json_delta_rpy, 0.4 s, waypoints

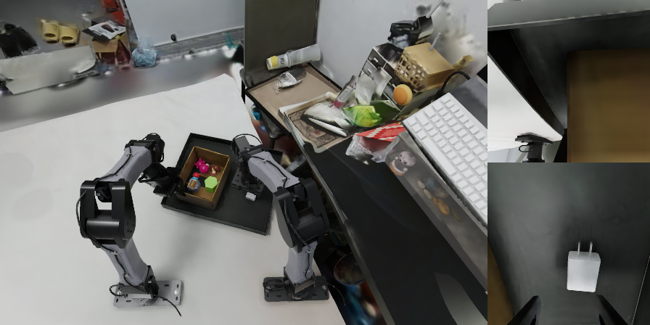R 327 -91 57, 7 3 -100, -35 -93 -5, 53. L 309 139 75, -15 -46 -87, 93 -37 3, 3. Camera -85 -50 945, 51 -3 -86, -3 -100 2

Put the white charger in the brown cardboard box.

{"right": {"position": {"x": 4.2, "y": -15.1, "z": -9.0}, "rotation": {"roll": -4.0, "pitch": -1.5, "yaw": -1.7}, "grip": 0.57}, "left": {"position": {"x": -0.2, "y": -0.2, "z": -0.1}, "rotation": {"roll": 0.0, "pitch": 0.1, "yaw": 0.1}, "grip": 0.00}}
